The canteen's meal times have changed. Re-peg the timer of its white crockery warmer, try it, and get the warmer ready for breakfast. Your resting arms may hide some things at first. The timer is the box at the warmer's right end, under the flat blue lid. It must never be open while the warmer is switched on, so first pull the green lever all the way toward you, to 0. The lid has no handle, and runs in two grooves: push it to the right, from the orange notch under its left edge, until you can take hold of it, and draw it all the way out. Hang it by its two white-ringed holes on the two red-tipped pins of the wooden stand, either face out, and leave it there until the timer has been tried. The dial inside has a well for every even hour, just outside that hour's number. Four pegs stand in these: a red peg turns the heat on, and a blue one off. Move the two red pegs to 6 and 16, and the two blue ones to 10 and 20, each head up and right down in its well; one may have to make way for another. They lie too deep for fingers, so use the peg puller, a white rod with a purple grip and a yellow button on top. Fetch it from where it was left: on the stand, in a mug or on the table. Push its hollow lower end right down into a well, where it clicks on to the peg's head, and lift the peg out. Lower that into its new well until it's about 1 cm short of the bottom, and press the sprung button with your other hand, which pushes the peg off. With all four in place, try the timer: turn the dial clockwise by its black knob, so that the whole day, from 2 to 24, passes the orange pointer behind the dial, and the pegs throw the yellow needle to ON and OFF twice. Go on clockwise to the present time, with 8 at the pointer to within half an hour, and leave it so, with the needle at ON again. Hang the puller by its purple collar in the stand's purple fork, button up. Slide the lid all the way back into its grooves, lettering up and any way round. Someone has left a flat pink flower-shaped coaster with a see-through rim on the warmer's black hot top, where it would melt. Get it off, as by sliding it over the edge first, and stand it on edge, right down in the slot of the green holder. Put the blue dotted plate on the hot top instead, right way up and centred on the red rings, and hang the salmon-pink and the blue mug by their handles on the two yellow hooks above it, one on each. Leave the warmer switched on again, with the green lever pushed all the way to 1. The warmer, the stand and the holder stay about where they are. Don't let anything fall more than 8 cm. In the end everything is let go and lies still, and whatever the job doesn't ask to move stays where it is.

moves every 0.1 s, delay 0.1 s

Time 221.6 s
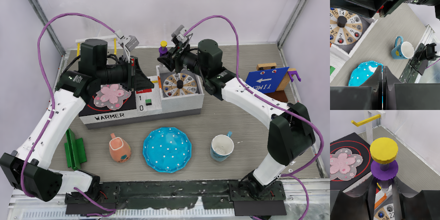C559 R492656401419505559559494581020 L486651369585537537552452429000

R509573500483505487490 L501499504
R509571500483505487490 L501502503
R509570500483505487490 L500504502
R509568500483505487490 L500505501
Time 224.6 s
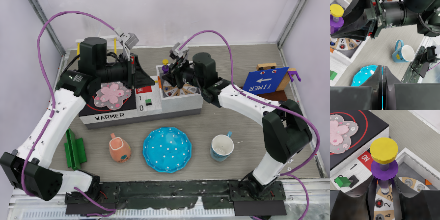C559 R494679398423523559561500579020 L487651370586536538551452429000

R499504502503501501490
R499506503
R499508503
R499509504
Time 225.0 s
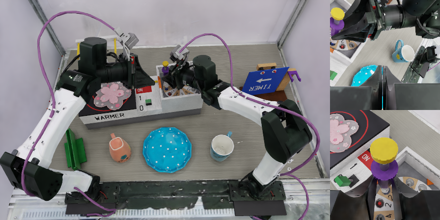C559 R494680398423522559561500579020 L487651370586536538551452429000

R499508504
R499507504
R499506504
R499507504
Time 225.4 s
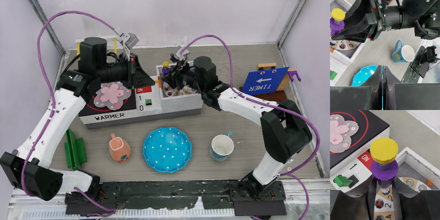C559 R494680398422520560561499579020 L487651370586536538551452429000

R499508504
R500508503
R500508503
R501506501
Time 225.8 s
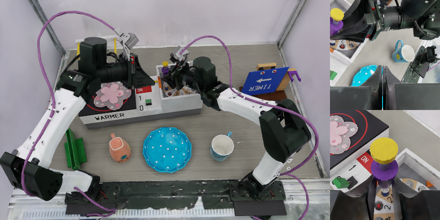C559 R494681399423521560561499579020 L487651370586536538551452429000

R500502501
hold
hold
hold
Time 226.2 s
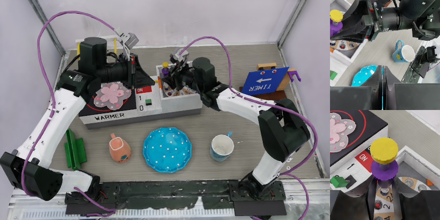C559 R494682399423521561562499579020 L487651370585536538551452429000

R500502500
R500504499499499499490
R500507499
R500509499
R500511499
R500512499
R500509499
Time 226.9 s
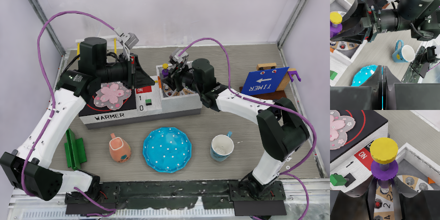C559 R494685399424523560562499579020 L487651370585536538551452429000

R500507499
R501509499
R501510500
R501509500
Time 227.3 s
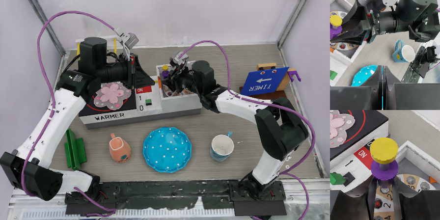C559 R494687399423521560561498579020 L487651370585536538551452429000

R501506500
R501505499
R501505499
R501505499
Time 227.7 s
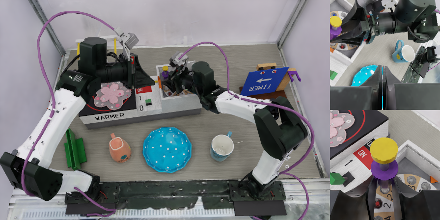C559 R494687399423521560561498579020 L487651370585536538551452429000

R501505499
R501505499
R501503500
hold
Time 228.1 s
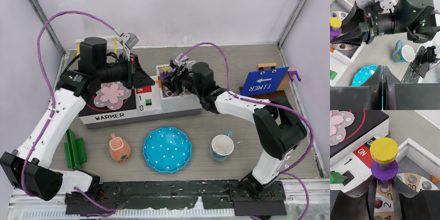C559 R494688399423522560561498579020 L487651370585536538551452429000

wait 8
R499496500
R499491502500500501490
R499486502
R498481503
R498476502
R498472502502500502490
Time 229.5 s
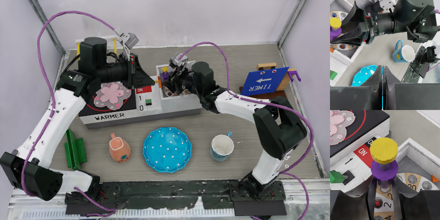C559 R494688399423523559561499580020 L487651370585536538551452429000

R498462503504500503490
R498453503505500504490
R499450502504501503490
R501448500503501502490
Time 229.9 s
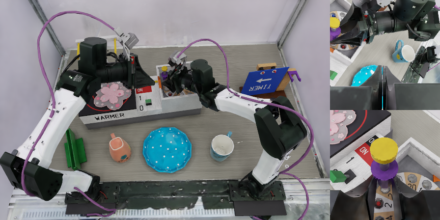C559 R493687399423527558560500580020 L487651370585536538551452429000

R501451499504501503490
R502455500505501503490
R502461501505501504490
R501465502506501504490
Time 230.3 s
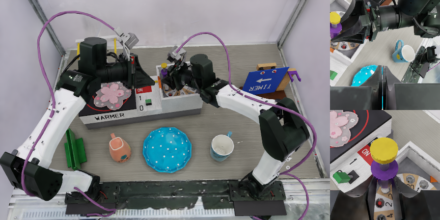C559 R494683398423529557560501580020 L487651370585536538551452429000

R500465503506502504490
R500465502506501504490
R500467503506502504490
R501472504506502504490
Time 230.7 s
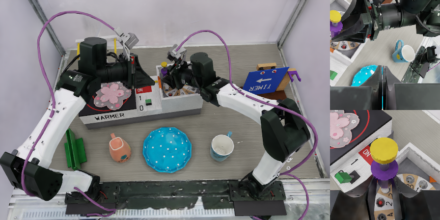C559 R494679398423527557560500580020 L487651370585536538551452429000

R500484503504501503490
R501496504
R500503504
R499503503
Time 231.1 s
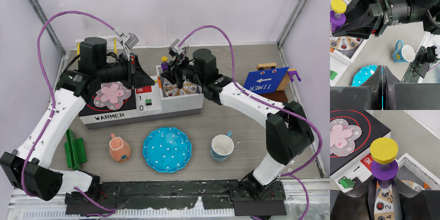C559 R494673398422523558560499580020 L487651370585536538551452429000

R499503503
R499504503
R499504502
R499505501
R500506501
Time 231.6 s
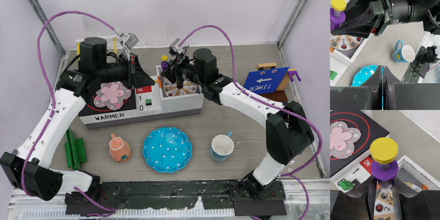C559 R494672398422521559560499580020 L487651370585536538551452429000

R500507501
R500507501
R500506500
R500504499
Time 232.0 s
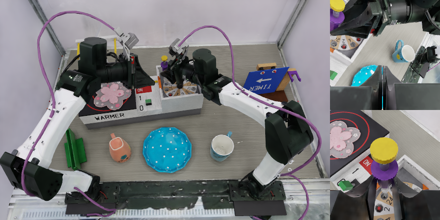C559 R493674399422522559560499580020 L487651370585536538551452429000

R500502499
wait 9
R504498509 L501500513
R507495519 L502501526
R509491528 L504501538
R510486534500500500490 L505502545
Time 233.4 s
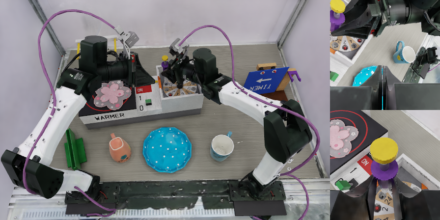C559 R495675403423523560561500579020 L487651375585536539553452430000

R508485530 L506501544
R506487524 L506498542503503499500
R502495513 L506495542504503499500
R500501505 L506495542504503499500
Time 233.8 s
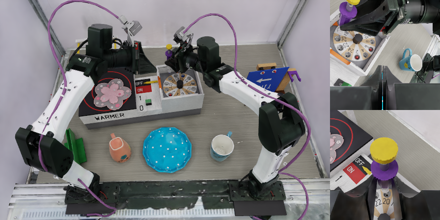C559 R498672412424522561563501578020 L488653388584538540554451432000

R499501499 L505497529503503499500
R498503498 L504500526502504499500
R499505499 L504500522502504499500
R499508499 L504498524502504499500
